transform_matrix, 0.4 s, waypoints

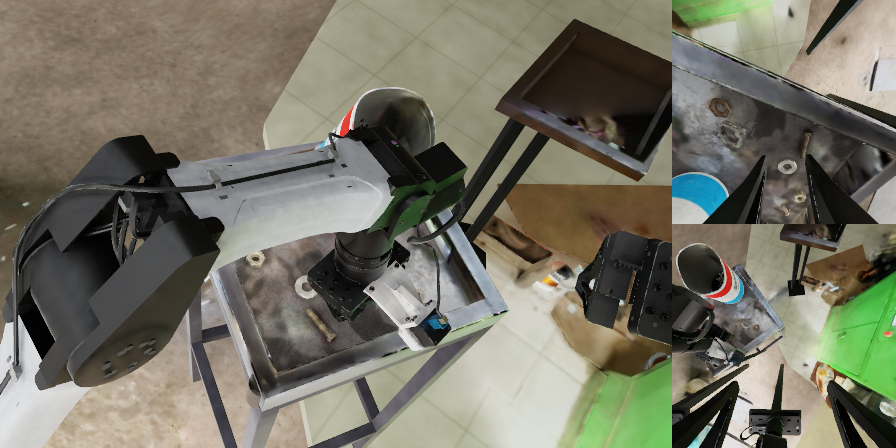R 272 -267 310, 48 2 -87, 1 -100 -2, 95. L 322 -63 60, -1 -11 -99, -87 50 -4, 42. Camera -3 -3 694, 56 -2 -83, 23 -96 18
right matrix: 0.875 0.008 0.485 0.272 -0.002 -1.000 0.020 -0.267 0.485 -0.018 -0.875 0.310; gripper: 0.095
left matrix: -0.501 -0.865 -0.013 0.322 -0.860 0.500 -0.107 -0.063 0.099 -0.043 -0.994 0.060; gripper: 0.042

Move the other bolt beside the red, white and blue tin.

right matrix: 0.875 0.008 0.484 0.272 -0.002 -1.000 0.020 -0.267 0.485 -0.019 -0.875 0.310
left matrix: -0.594 -0.804 0.005 0.305 -0.804 0.594 0.005 -0.035 -0.007 -0.001 -1.000 0.037; gripper: 0.043
